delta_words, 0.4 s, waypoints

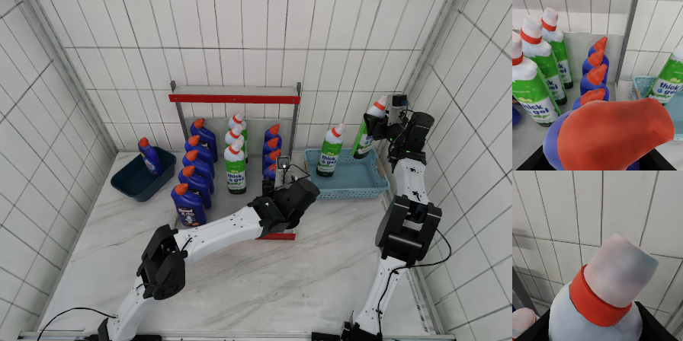R 396 596 747, -28 8 96, 96 1 28, 64. L 70 666 529, -4 34 94, 100 -3 5, 65. Camera 900, 0 76 65, 100 0 0

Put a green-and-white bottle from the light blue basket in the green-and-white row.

R up 9 tipaway 0 close 40 L left 15 down 39 away 15 tipnear 1 ccw 11 tipleft 2 close 41
